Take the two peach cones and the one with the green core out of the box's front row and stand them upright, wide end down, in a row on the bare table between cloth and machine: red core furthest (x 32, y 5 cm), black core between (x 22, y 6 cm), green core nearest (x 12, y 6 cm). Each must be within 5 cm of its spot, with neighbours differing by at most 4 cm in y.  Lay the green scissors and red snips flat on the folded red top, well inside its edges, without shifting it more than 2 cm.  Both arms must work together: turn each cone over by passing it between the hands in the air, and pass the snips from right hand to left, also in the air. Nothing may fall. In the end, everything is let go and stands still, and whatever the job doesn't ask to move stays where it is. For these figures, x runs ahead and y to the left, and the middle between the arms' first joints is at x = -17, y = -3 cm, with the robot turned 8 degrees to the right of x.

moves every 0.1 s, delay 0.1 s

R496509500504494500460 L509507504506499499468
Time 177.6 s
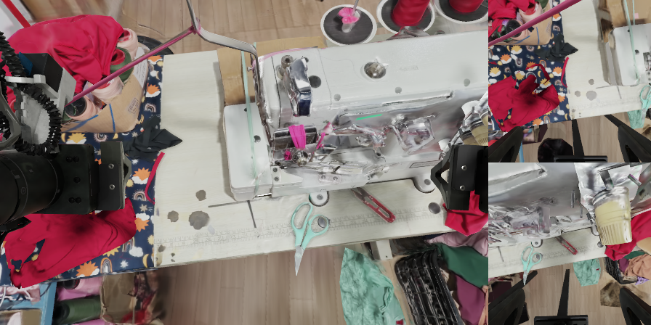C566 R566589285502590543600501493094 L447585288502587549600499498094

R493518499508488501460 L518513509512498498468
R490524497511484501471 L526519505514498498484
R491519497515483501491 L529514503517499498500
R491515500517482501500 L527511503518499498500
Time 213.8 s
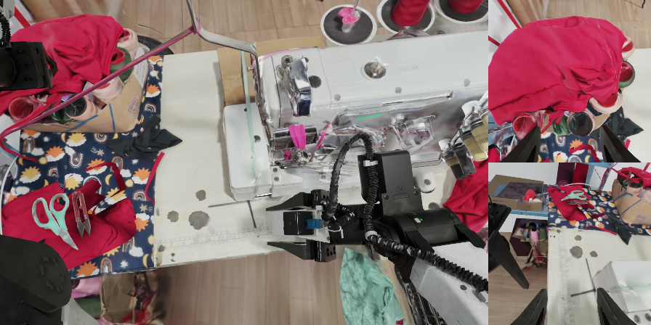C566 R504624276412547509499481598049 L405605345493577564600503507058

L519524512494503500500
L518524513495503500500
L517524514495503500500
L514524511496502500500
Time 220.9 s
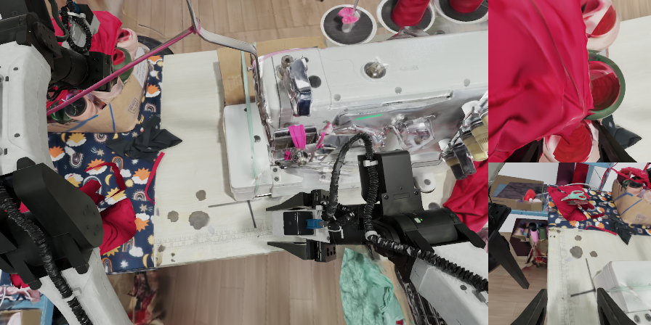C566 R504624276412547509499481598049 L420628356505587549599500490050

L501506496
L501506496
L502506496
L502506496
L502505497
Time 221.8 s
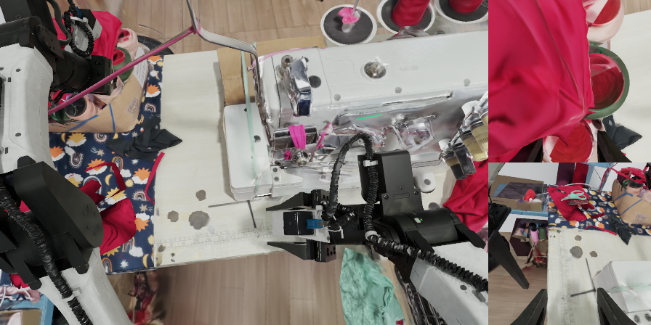C566 R504624276412547509499481598049 L421631355506588547599499490048

L500497501
L500497501
R499499502498501501500 L500496502502500501460
R499497504497503502500 L500496503502500501460
R493495502492504504500 L498493498503500501462
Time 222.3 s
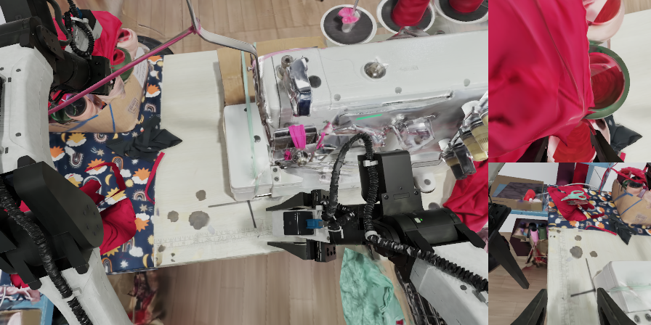C566 R504624276412547509500481598049 L421631355506588547599499490039

R486493501488505507500 L496491494503500501462
R479492497484506509500 L496489488503499501462
R473492492482505511500 L498486484
R472494489480505511500 L497472483502497501490
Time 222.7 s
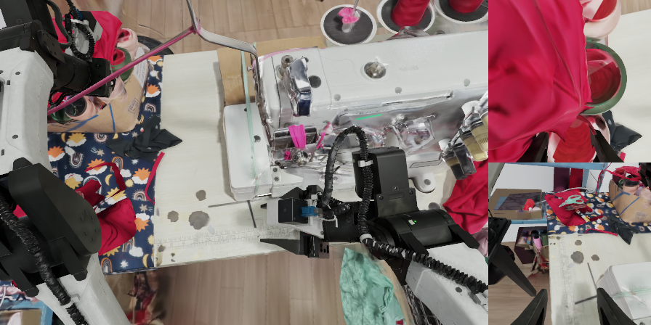C566 R500622276410543508505492600049 L421631354506587549599499490039

R474494490479506512500 L495458485504496501490
R481494495484505509500 L498456489504496501490
R483494496486505509500 L500446489506496500490
R483493497488504508500 L501438489507496498490
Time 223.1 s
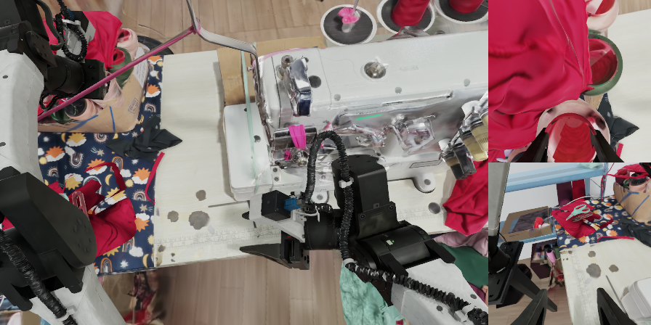C566 R493621273407537505509511599049 L420626351504587550600500492039

R482495494487503508500 L502432487508495497490
R486496496491503507500 L503441488507496497490
R487495498491503507500 L502442484508495495490
R486496497490503507500 L502444480509495492490
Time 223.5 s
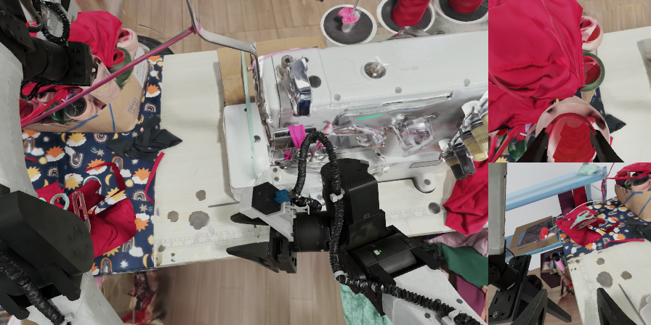C566 R488619272405532503511524596049 L420613350503584554600499495039

R483494497489503508500 L501441477510494490490
R488497498491503506500 L503448480508496491490
R488498500490503506530 L505447478509496490490
R487499502489504506530 L503447477510495488490
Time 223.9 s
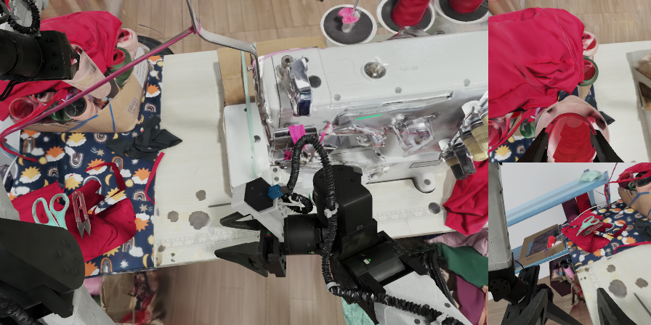C566 R484617271403526502511534593057 L418603345506580559600493500039

R484501501487503507516 L499446473511493486490
R483502502484504507500 L495443469511491484490
R483500505483505508500 L496444468510491482490
R486498505486506507500 L501454473508493484490
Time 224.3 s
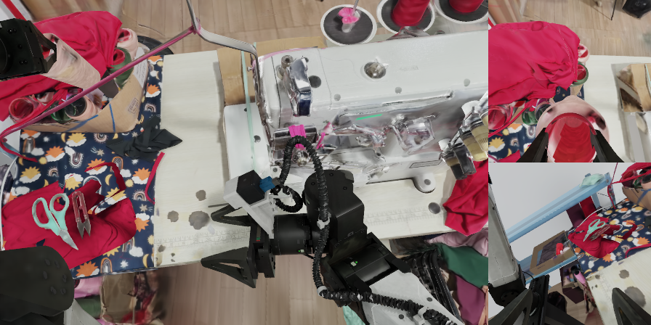C566 R480616270402520499509547588079 L416591338511574566598480506039

R485497507486507507500 L502455473508493482490
R484496509484507508500 L502452471508492481490
R487499510487507506500 L502454475508493484490
R488499512486508507500 L500450472509493484490
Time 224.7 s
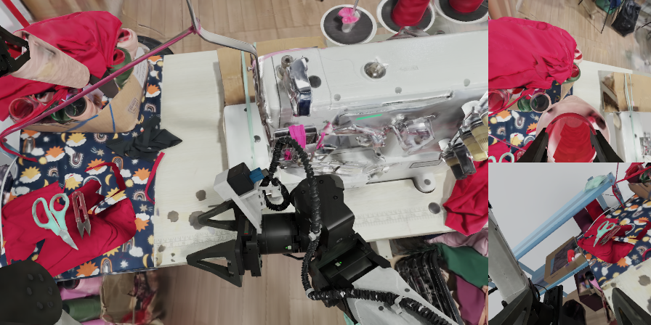C566 R475614270401513497506561579079 L413583332517569570592464514039

R487496513485509508500 L502450468508493483490
R488498511487508507500 L503457471507495485490
R488497513486508507500 L503460466507494484490
R488494515485509508500 L505464461506494483490
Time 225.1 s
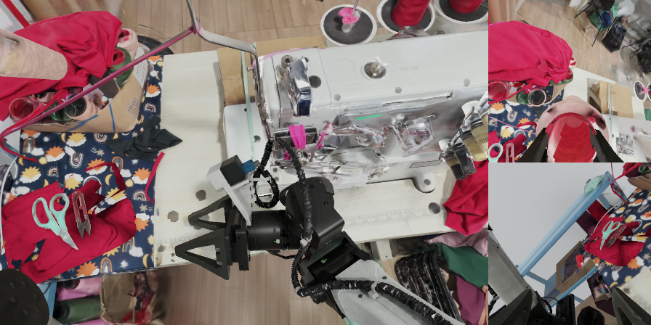C566 R471614272400509498505573568079 L409573325519563576585451519039

R489494514488508508500 L507469465505495485490
R488492516487509508500 L509476460504495483490
R488488518487509510500 L512485457503496481490
R489487518489509509500 L512491462502496482490
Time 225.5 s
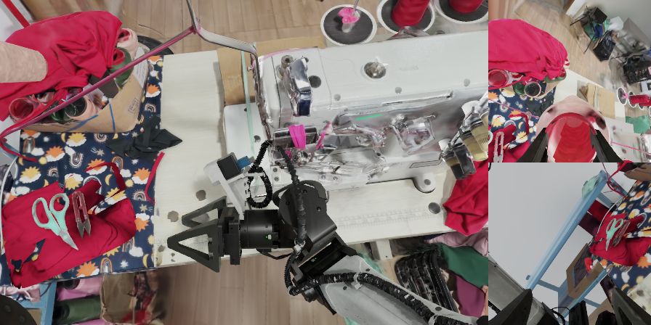C566 R468614273400505500504584554079 L408567314521557579576439523039

R488485521488509510500 L512495462502495481490
R487483522487509511500 L516500462502495480490
R489485520490509510500 L516500470502497483490
R489486521488509510500 L517505474502496482490
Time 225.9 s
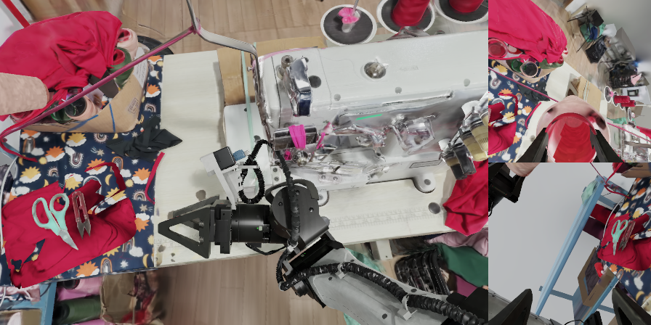C566 R465613277400500504501591541079 L409569302525554580561427530039

R489485522485510511500 L520511477502496480490
R487484526483510512500 L523522478501495476490
R487484527481510513500 L521523483502494477490
R492487522487509511500 L515510492505496484490
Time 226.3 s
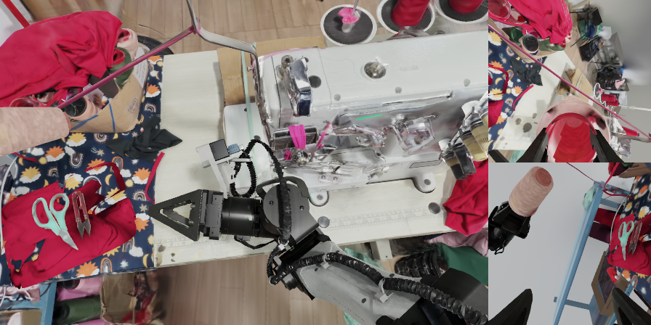C566 R461611281400495508497597525079 L414578293531552580542417537039

R493486522486510511500 L515510495506495484490
R493486523485510512500 L515513496506494483490
R494487521488509510500 L513511495505495485490
R495488522489509510500 L512509495505495486490
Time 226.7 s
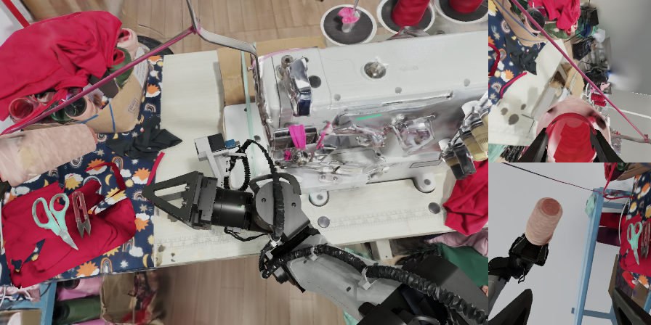C566 R458609285401491514492599509079 L420588290535547581524412541039

R496489521490508510500 L510507496506495487490
R495489521491508510500 L513511494505495486490
R496491517493508508500 L510505496505496489490
R497491514495507507500 L508500497505497492490
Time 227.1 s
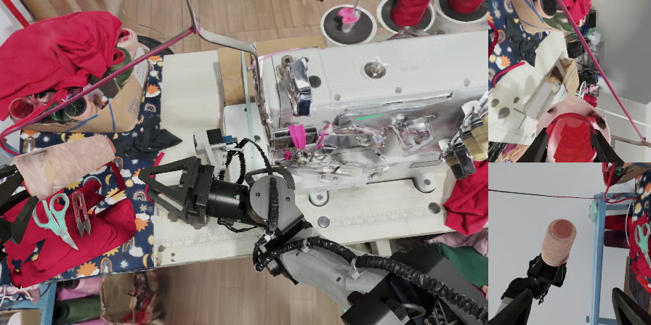C566 R457607290402488518488599498079 L424596288537542583509410542039

R498491513497507507500 L507499497505497494490
R498492513498506506500 L507499496504498494490
R499494512499506506500 L507499496504499494490
R499495511499506505500 L505497497504499495490
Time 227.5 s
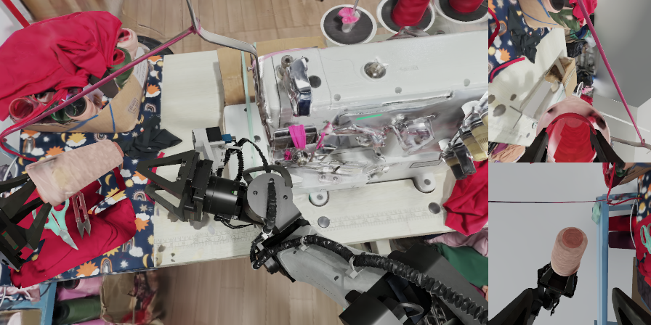C566 R456606291403487520485599493079 L426599287536540584503409542039

R499495511500506505500 L506499497503499495490
R499494511500506505500 L507498497503499495490
R498495511500506505500 L507498497503499495490
R499496511500506505500 L506496497504500496490
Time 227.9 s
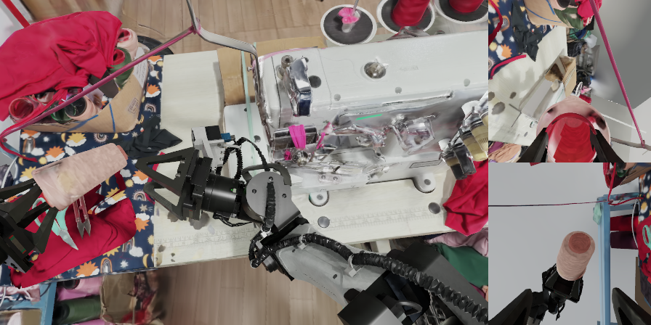C566 R456605292403486521484598492079 L427601286536539584499410543039

R499497510500506505500 L504494498504500497490
R499497509501506504500 L503492499504500498490
R500496508502506504500 L503491500504500498490
R500495508502506504500 L503492499504500498490
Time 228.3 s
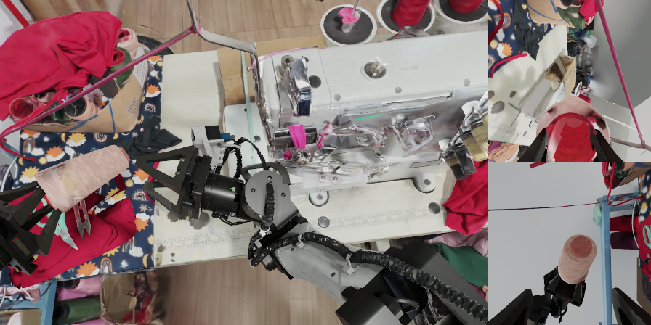C566 R456605293403486522484598490079 L427602286536539585498410543039

R500496507502505504500 L503492499504501498490
R501495505502504504500 L503493499503501498490
R501495503502502503500 L502495500
R501496501 L502497500
